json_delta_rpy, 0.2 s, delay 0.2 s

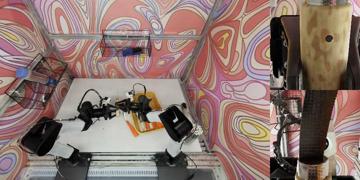R 291 45 212, 13 99 -2, -2 -2 -100, 20. L 246 38 210, 13 -99 -1, 2 -1 100, 50. Camera -139 -72 883, 64 0 -77, 0 -100 0

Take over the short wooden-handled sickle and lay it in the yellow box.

{"right": {"position": {"x": -0.2, "y": -0.4, "z": 0.2}, "grip": 0.00}, "left": {"position": {"x": -1.7, "y": 12.6, "z": 0.4}, "rotation": {"roll": 0.0, "pitch": -0.1, "yaw": -0.2}, "grip": 0.54}}
